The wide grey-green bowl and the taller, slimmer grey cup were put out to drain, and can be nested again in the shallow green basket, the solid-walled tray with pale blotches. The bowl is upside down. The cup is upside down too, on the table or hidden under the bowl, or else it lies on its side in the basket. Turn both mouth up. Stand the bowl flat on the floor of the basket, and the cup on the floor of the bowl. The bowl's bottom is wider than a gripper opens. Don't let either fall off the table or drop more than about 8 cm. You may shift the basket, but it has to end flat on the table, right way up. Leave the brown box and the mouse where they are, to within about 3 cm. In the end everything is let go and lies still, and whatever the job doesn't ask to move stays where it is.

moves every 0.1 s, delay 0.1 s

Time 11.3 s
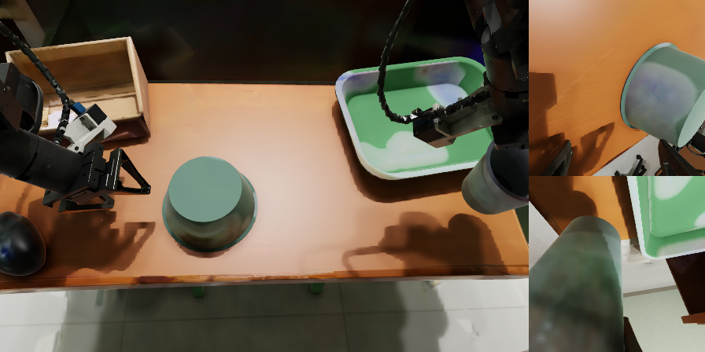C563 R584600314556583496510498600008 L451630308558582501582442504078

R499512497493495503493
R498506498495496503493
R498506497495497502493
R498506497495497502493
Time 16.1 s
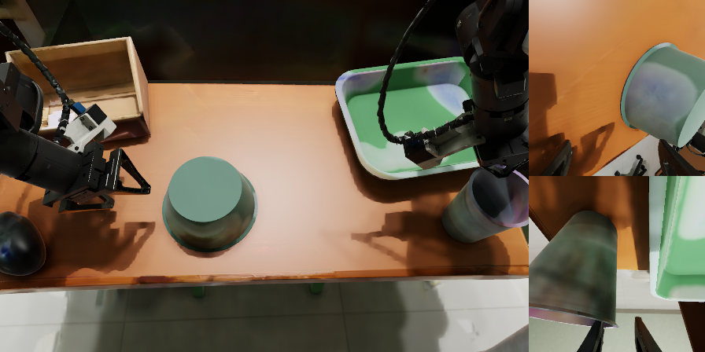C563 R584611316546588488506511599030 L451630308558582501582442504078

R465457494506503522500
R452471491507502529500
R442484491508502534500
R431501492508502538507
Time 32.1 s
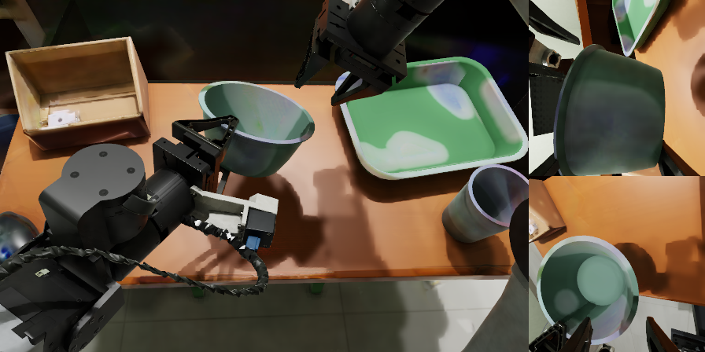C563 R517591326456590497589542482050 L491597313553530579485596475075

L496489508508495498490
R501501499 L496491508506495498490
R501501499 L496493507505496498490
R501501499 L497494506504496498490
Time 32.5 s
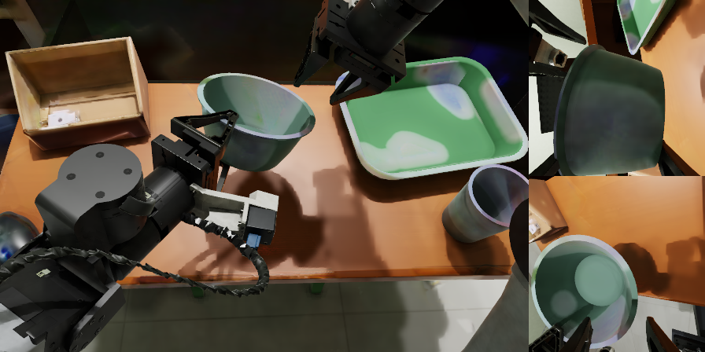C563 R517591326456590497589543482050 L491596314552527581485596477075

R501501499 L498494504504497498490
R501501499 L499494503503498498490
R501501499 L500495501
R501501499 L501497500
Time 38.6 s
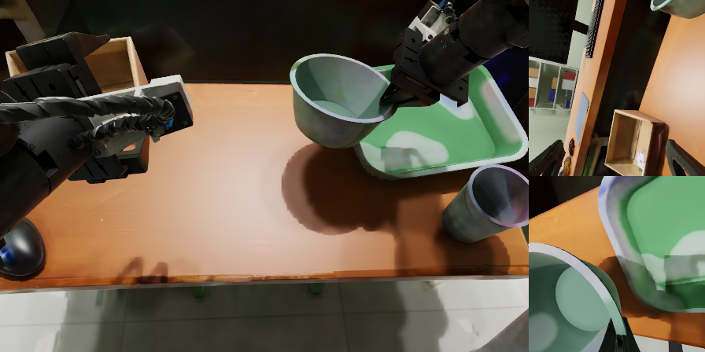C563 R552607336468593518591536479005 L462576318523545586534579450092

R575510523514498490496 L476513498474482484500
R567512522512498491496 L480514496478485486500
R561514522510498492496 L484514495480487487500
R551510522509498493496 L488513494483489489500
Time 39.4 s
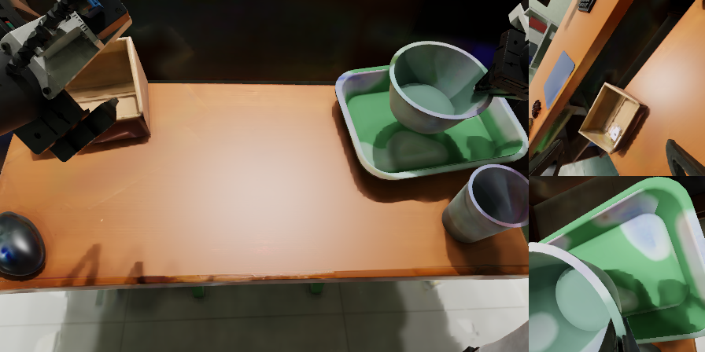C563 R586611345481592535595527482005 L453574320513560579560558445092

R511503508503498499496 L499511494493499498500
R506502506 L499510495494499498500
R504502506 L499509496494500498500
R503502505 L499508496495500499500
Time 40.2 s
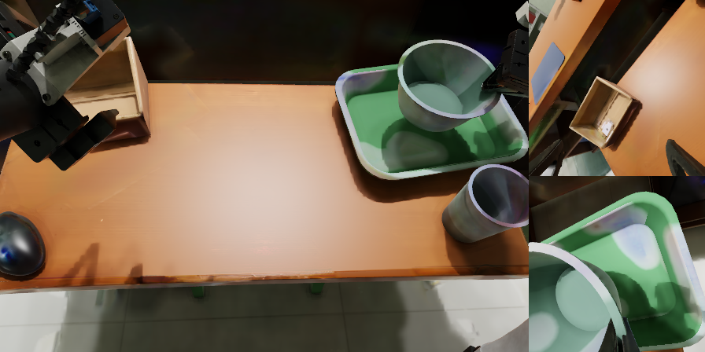C563 R589612347482591537595525484005 L452577319513565575562553443092

R499498502
R499499501
R499500501
hold
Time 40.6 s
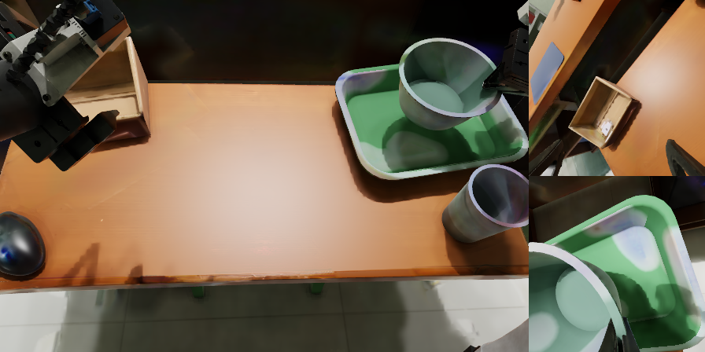C563 R589611348481591538595526484005 L452577319514565575562553442092

hold
hold
R501512499498501500496
R502523499496501500496
R502532499496501501496
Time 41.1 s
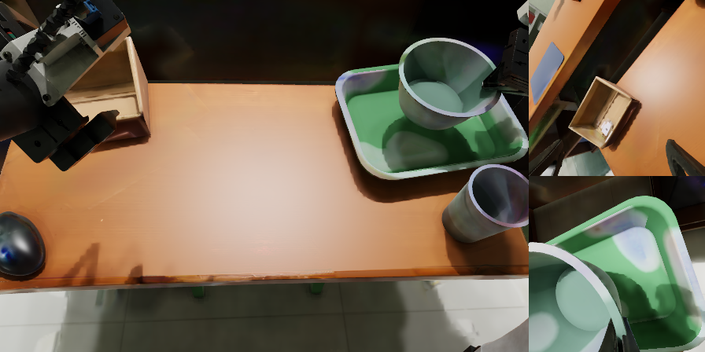C563 R589613348481591538595526485005 L452577319514565575562553442092

R501539496495501501496
R500537494496501500496
R501532496
R502524497
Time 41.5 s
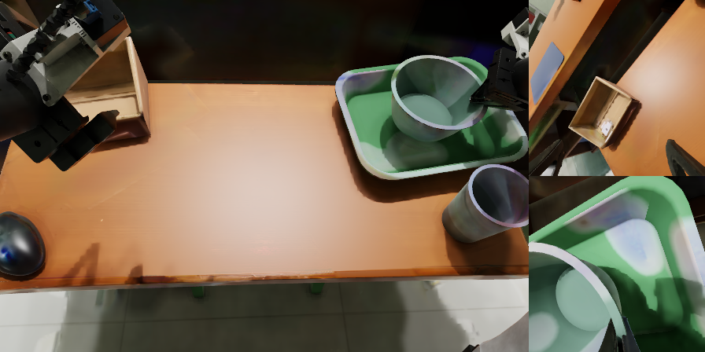C563 R589623348480592535595527484005 L452577319514565575562553442092

R502520498
R501515497
R501511496
R501509495
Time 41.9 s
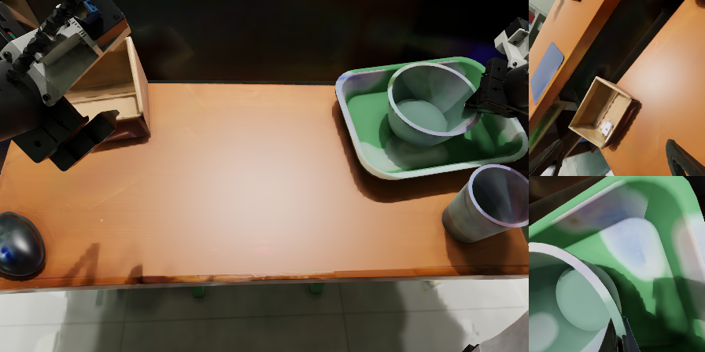C563 R589626349480591536595527484005 L452577319514565575562553442092

R500508494
R500508493497501500496
R499509493497501500496
R500508493497501500496
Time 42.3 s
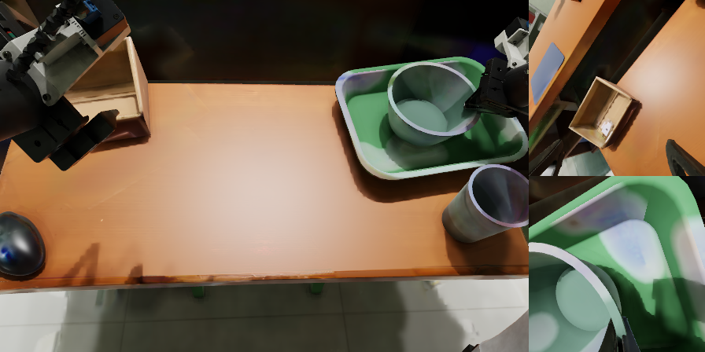C563 R589627349480591536595527484005 L452577319514565575562554443092

R501505495
R501502498499501500526
R501501499499501500526
R501501499499500500518
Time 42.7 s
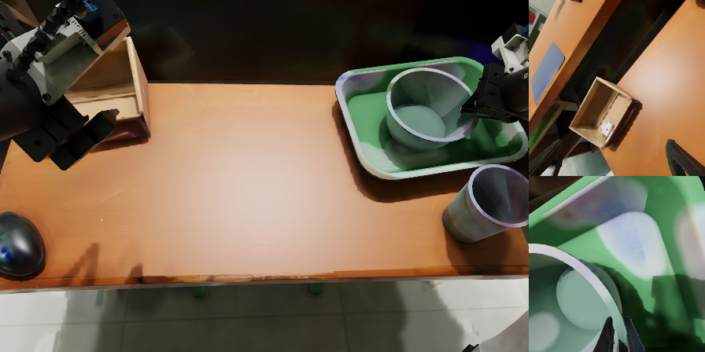C563 R589628348480592535595526483029 L452577319514565575562554443092

hold
hold
hold
hold
hold
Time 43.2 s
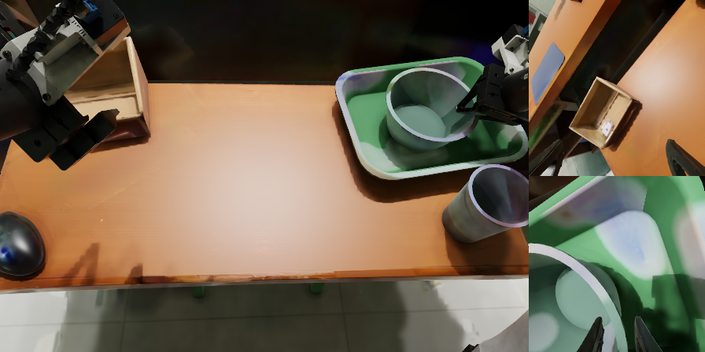C563 R589628347480592534595527483030 L452577319514565575562554443092

hold
R500498500
R501498501
R501498501
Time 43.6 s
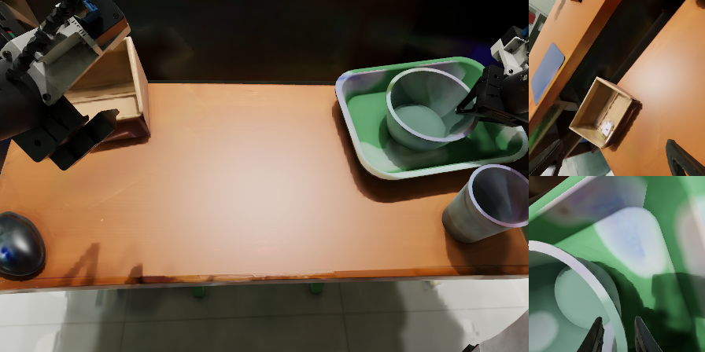C563 R589628347480592533595527483030 L452577319514565575562554443092

R501497502
R500498501
hold
hold
hold
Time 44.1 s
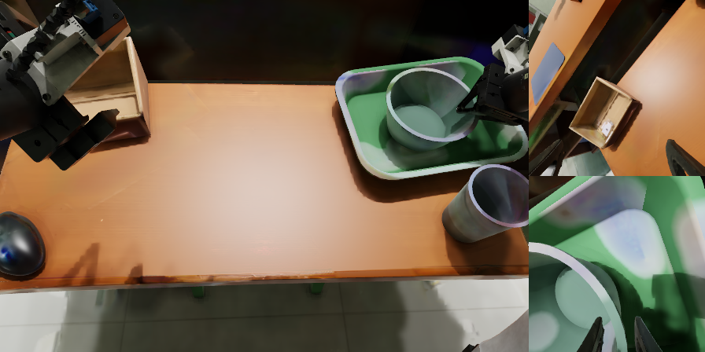C563 R589628347480592534595526483030 L452577319514565575562554443092

R501485497
R503471494
R502450488499498498500
R500433482498496496500
R490428467495492492500
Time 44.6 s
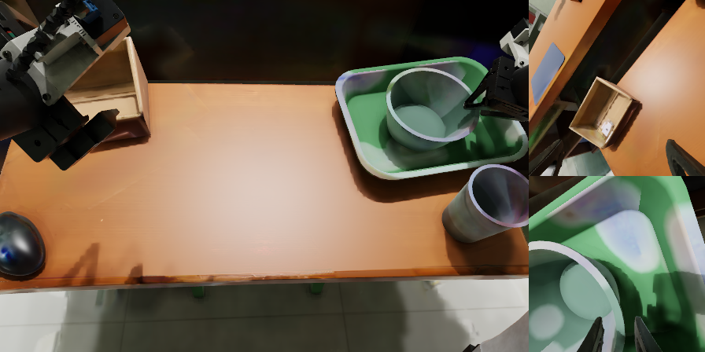C563 R591620346481593532595525483030 L452577319514565575562554443092

R482433452492489490500
R473452432486485487507
R464468422482482485507
R462482417481481484508
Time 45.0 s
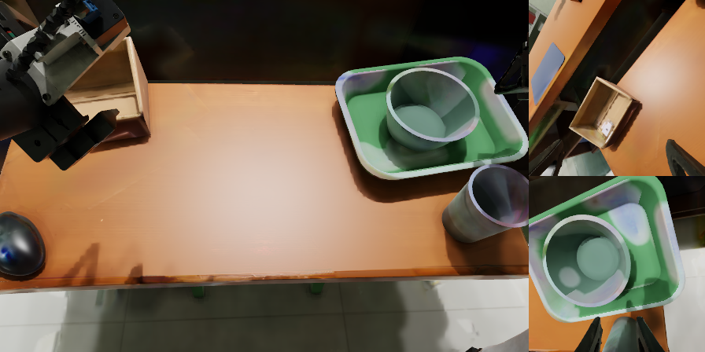C563 R586600333490596525599512492036 L452577319514565575562554443092

R464491415480481484505
R474500427483484486505
R480508439486486487500
R487518455489489490500
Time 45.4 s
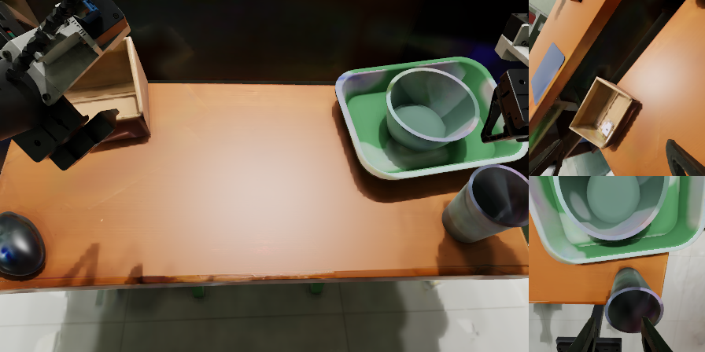C563 R575599311501600508600499508042 L452577319514565575562554443092

R491525467492492492500
R495523479495494494500
R497520488499495495500
R498510495501496496500
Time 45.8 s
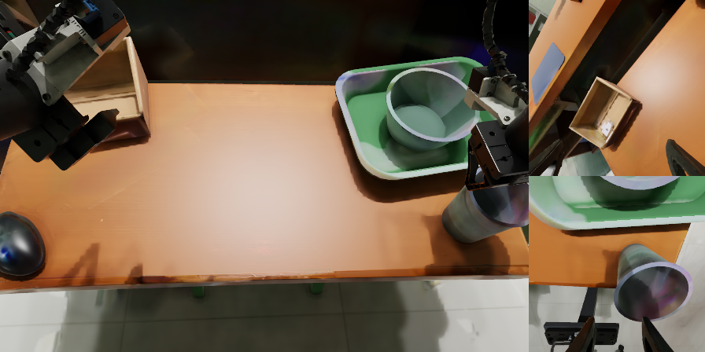C563 R573607302506600498599495515042 L452577319514565575562554443092

R498503498502497497500
R498498499502498498500
R498498498
R498498497
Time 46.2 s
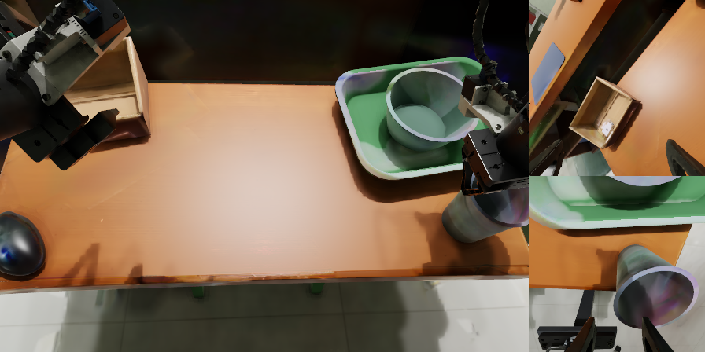C563 R573608302507600499599493516042 L452577319514565575562554443092

R497498497
R498499496
R498500497
R500501498
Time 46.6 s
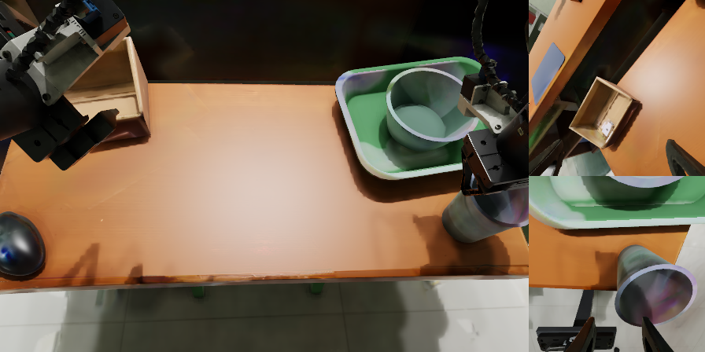C563 R572607302508600501598492517042 L452577319514565575562554443092

hold
hold
R501511498
R503521497
R504528498
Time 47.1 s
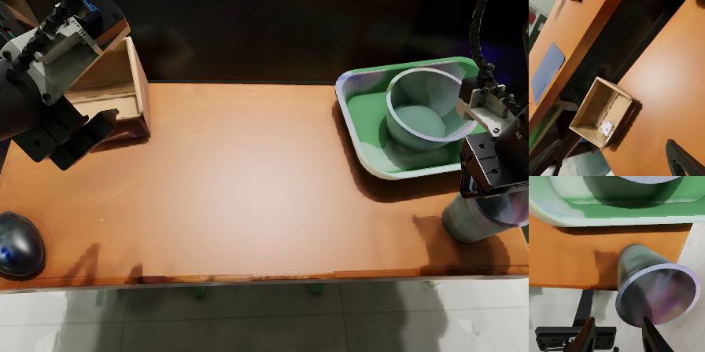C563 R572611300508600499598493518042 L452577319514565575562554443092

R505527503
R506521507504500499500
R506518508504501499500
R506511507503501500500
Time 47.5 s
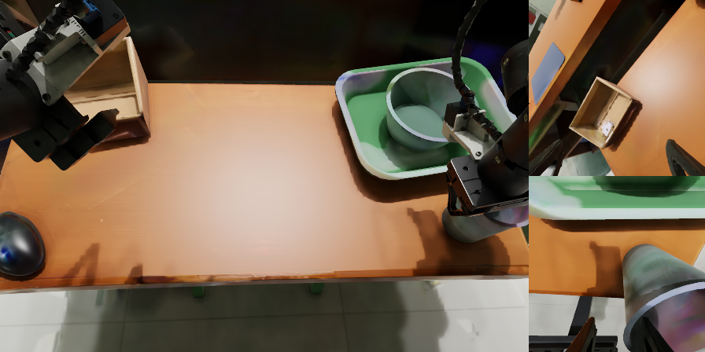C563 R572619299508600499598492519042 L452577319514565575562554443092

R505505507
R504502505
R503502503
R503502502
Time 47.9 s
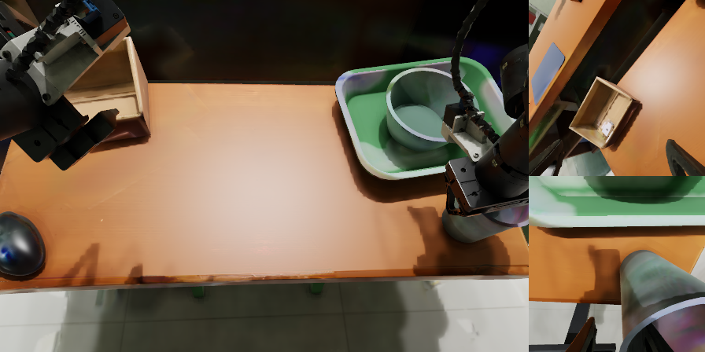C563 R573619300508600501598492519042 L452577319514565575562554443092

R503502502
R502502501
R501502501
hold
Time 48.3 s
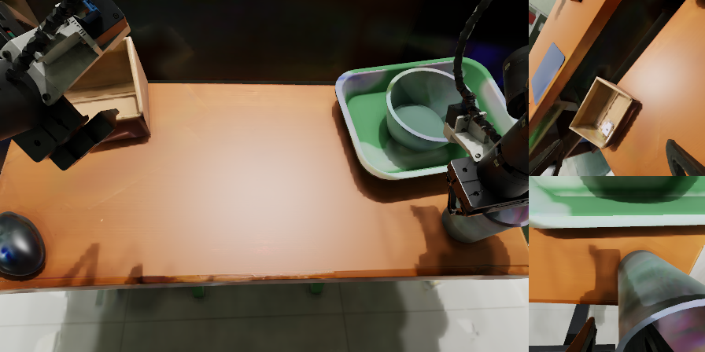C563 R573620300508600500598492518042 L452577319514565575562554443092

hold
R500500501500500500460
R500499501500500500460
R500499501500500500480
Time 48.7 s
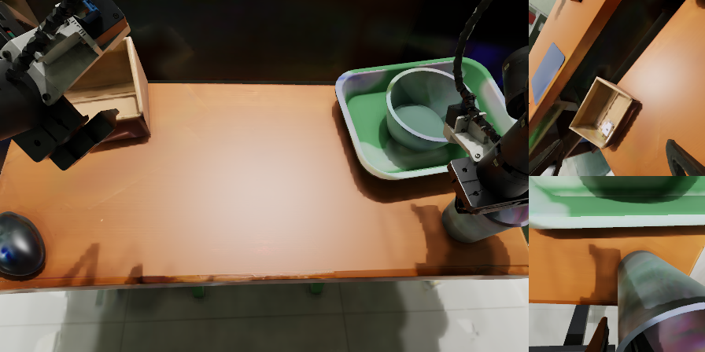C563 R573620300508600500598492518005 L452577319514565575562554443092

hold
hold
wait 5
R500486501
R500473500
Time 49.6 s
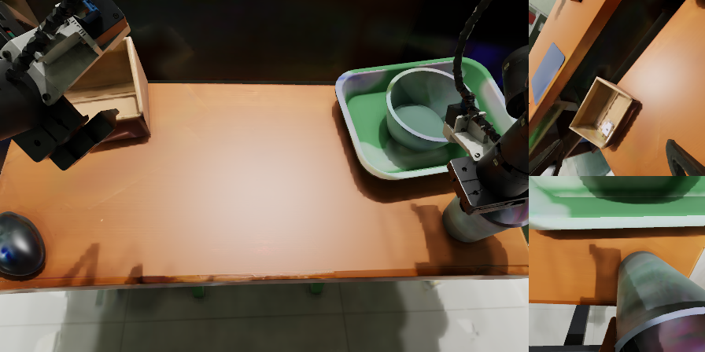C563 R573619301508600500598492518005 L452577319514565575562554443092

R499459501
R498452499
R495449504499498500496
R492451509499497500496
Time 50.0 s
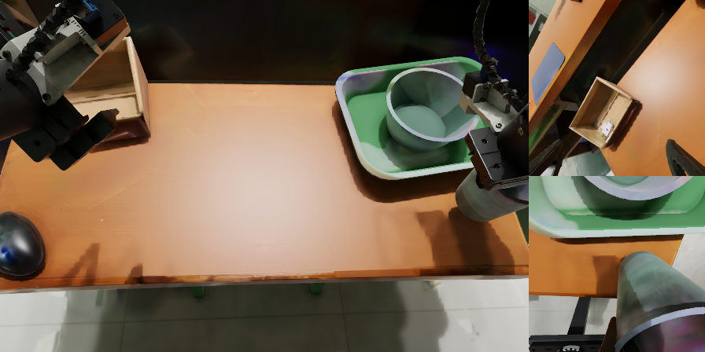C563 R574604306509599506598490517005 L452577319514565575562554443092

R487461522499494500496
R483469532499492499496
R482484541500492499496
R483494546501492498496
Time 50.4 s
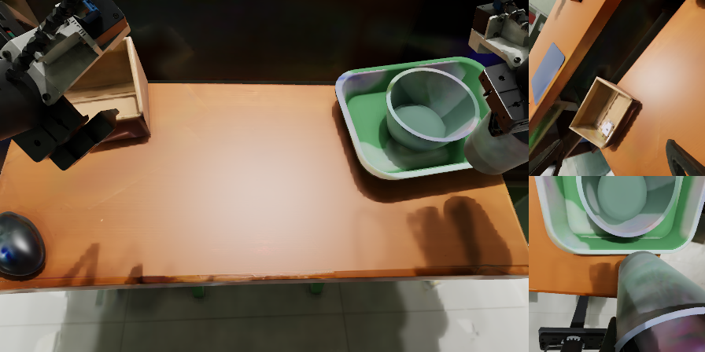C563 R571591319509599510596488525005 L452577319514565575562554443092

R485503545502493498496
R486507545503493498496
R488507540504494498496
R490505537505494498496
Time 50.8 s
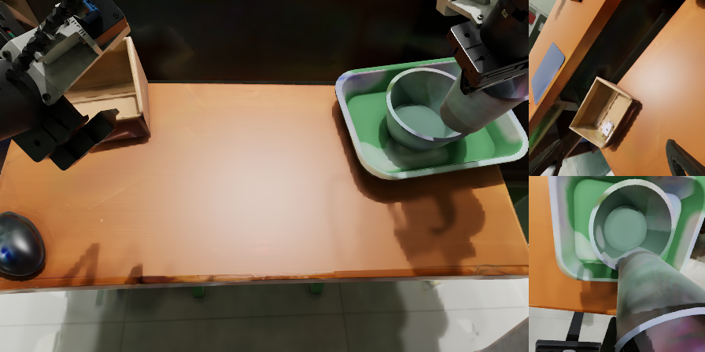C563 R566593333509599512594487531005 L452577319514565575562554443092

R492504530504495498496
R493502524504496498496
R495501515503497499496
R496500509502498499496
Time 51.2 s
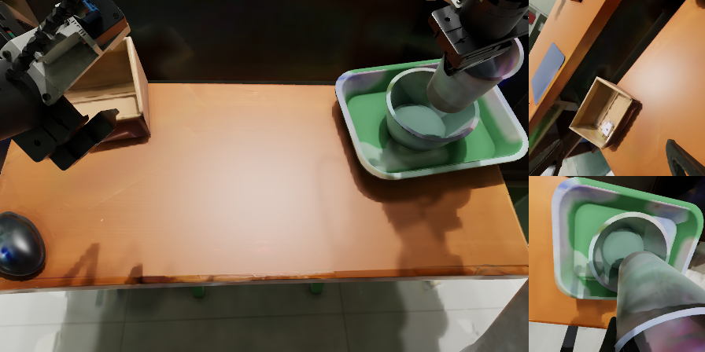C563 R565595341510598515593486534005 L452577319514565575562554443092

R497500505
R497500504
R497501503
R497501503
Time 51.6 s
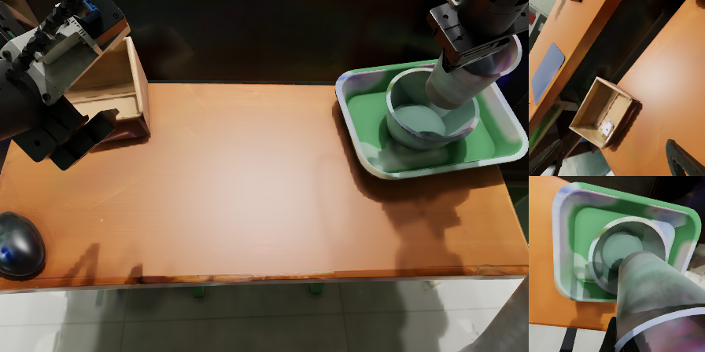C563 R564594341510598516593485534005 L452577319514565575562554443092

R497501503
R498501502
hold
hold
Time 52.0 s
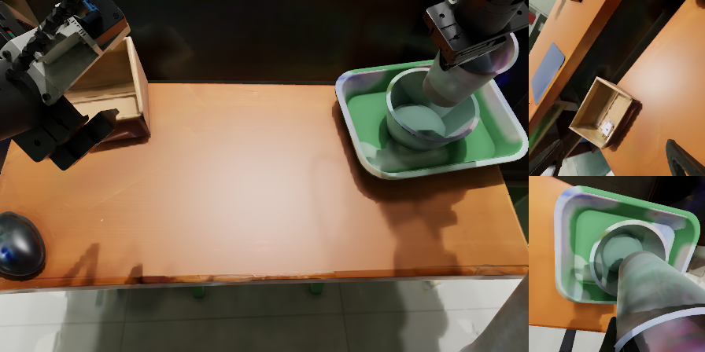C563 R564594342510598517592485535005 L452577319514565575562554443092

hold
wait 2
R500512503494500501496
R500523506489500503496
R500534508486500504496
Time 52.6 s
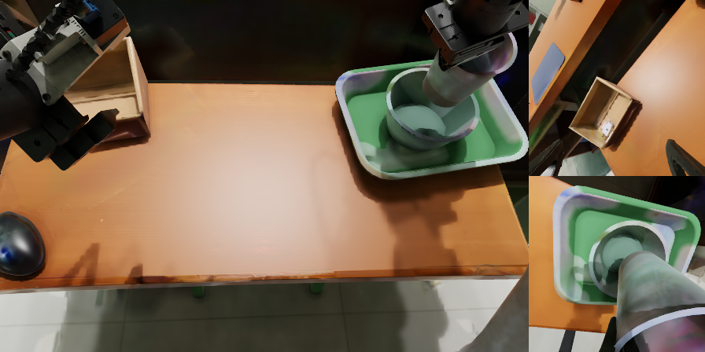C563 R564597344510599514592486535005 L452577319514565575562554443092

R500539504485500505496
R500534498487500504496
R500529497491500504496
R501522496495501503496
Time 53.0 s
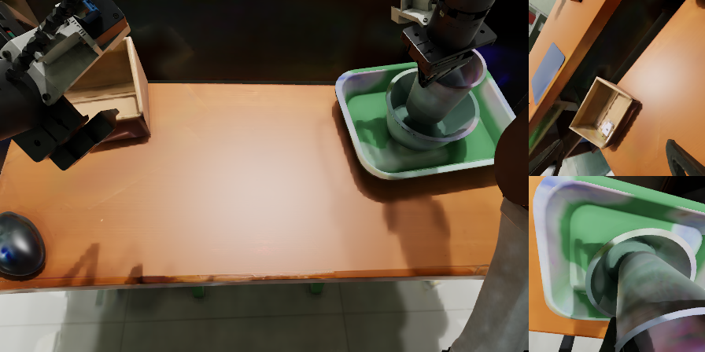C563 R563611347508600500592492538005 L452577319514565575562554443092

R501520496498501503496
R501519496498501503496
R502515498500502503496
R502506500501502502496
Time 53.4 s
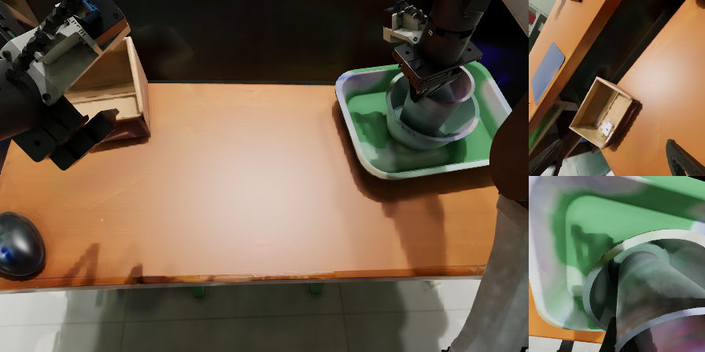C563 R563618346508600498592494539005 L452577319514565575562554443092

R502502499
R502500498
R502500498
R502500498
R502500498
R502500498
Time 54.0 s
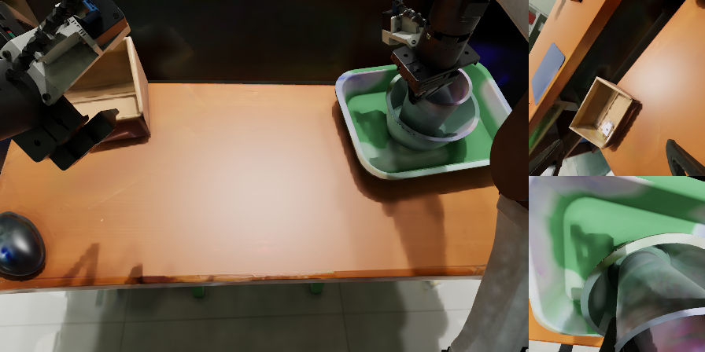C563 R563619346507600498592494538005 L452577319514565575562554443092

R501500498
R501499499500501501526
R501500499500500501526
R500499499500500500518
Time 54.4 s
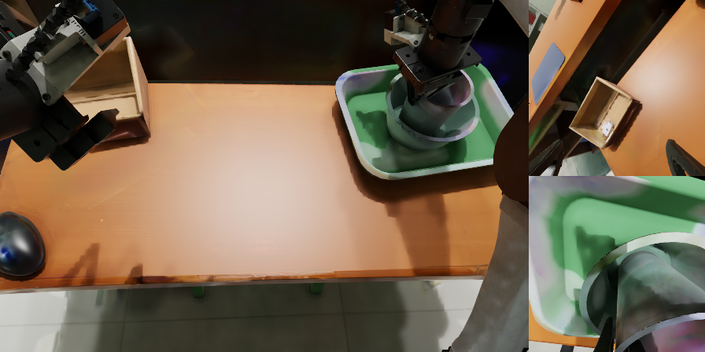C563 R564619346506600498593495537029 L452577319514565575562554443092

R499497499
R498497499
R498497499
R499497499
R499497499
R499497499
R499497499
R499497499
R500497499
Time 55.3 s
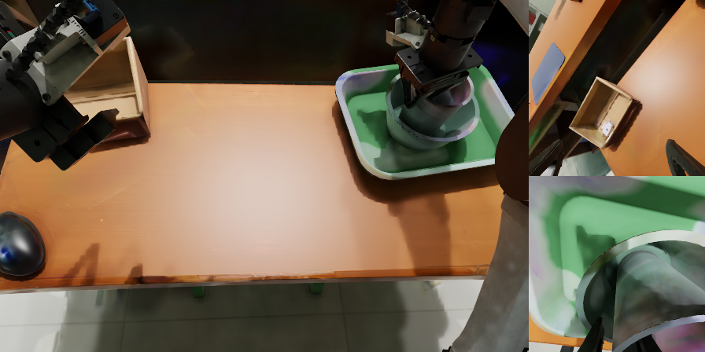C563 R564619346506600498593495537029 L452577319514565575562554443092

R500497500
R500497500
R500497500
R500498501
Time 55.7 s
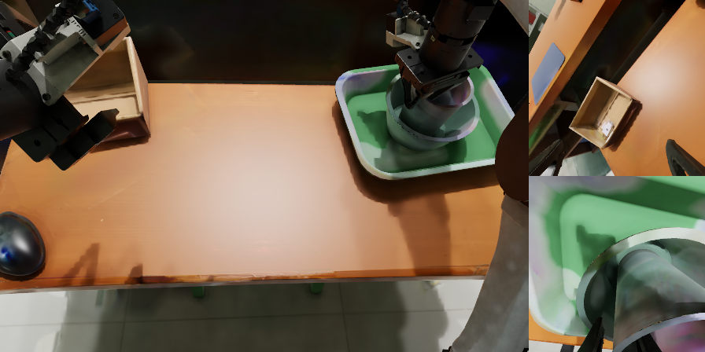C563 R564619345506600498593495537029 L452577319514565575562554443092

hold
hold
hold
R499485500502500500500
R499470500505500500500
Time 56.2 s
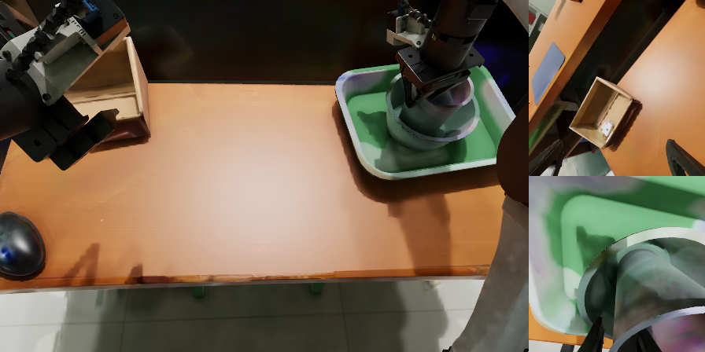C563 R564618345506600498593495537029 L452577319514565575562554443092

R498455492511500500500
R497448483517500499500
R496454471521500499500
R496465470524500499500
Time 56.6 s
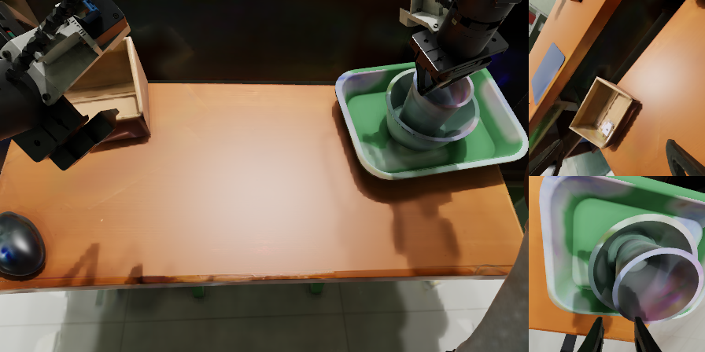C563 R564602338506599512593490536029 L452577319514565575562554443092

R497478477523500499500
R498485486522500499500
R499490497519501499500
R499493501516501499500
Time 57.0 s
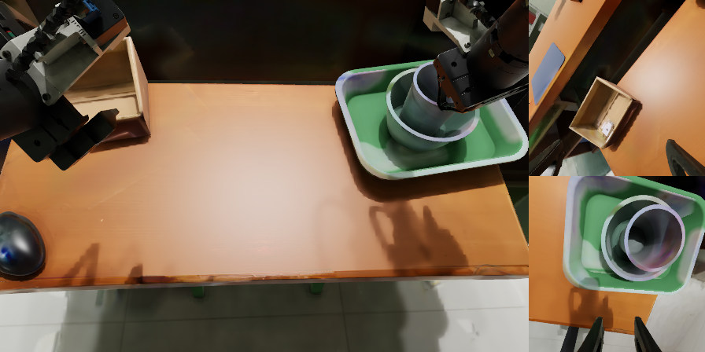C563 R563594326507595531592482534029 L452577319514565575562554443092

R499497508511501499500
R500501510507501499500
R500503512504501499500
R500505510
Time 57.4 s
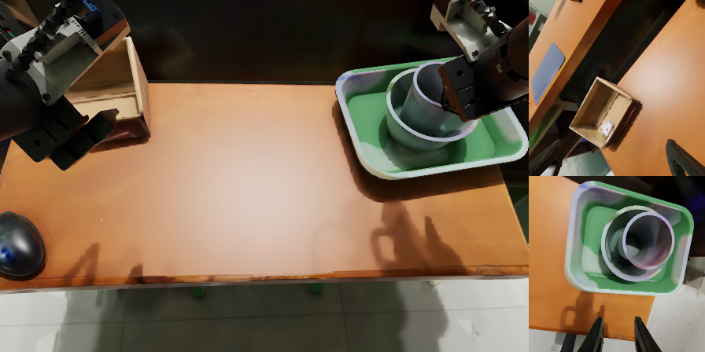C563 R562592326507592539592479533029 L452577319514565575562554443092

R500505508
R500505508
R501505507
R501505505
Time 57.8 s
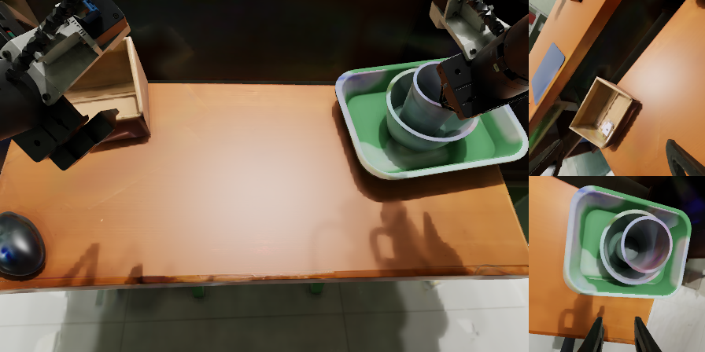C563 R562592327508591541592478532029 L452577319514565575562554443092

R501505503
R500505501
R500503500
hold
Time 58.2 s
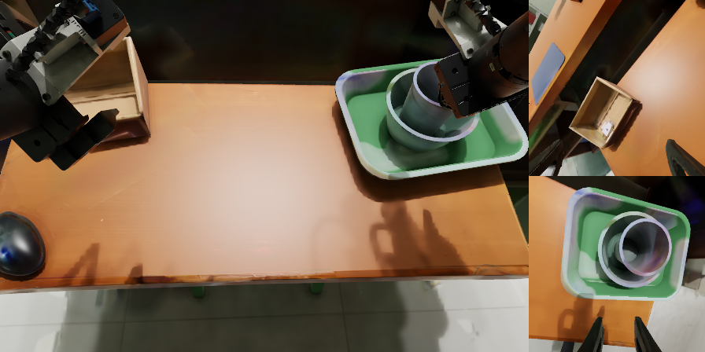C563 R562593328508591540592478531029 L452577319514565575562554443092

hold
hold
hold
hold
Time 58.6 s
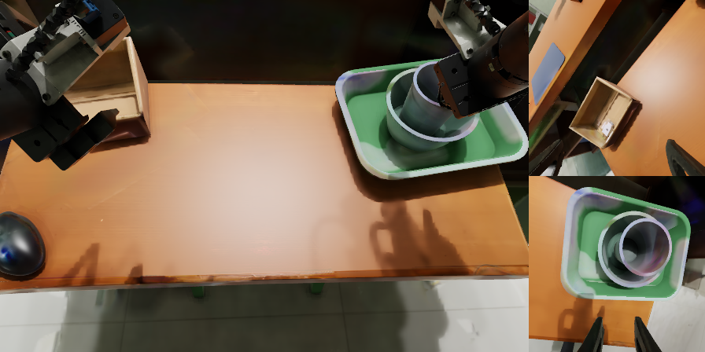C563 R562593328508591540592478531029 L452577319514565575562554443092

hold
hold
hold
hold
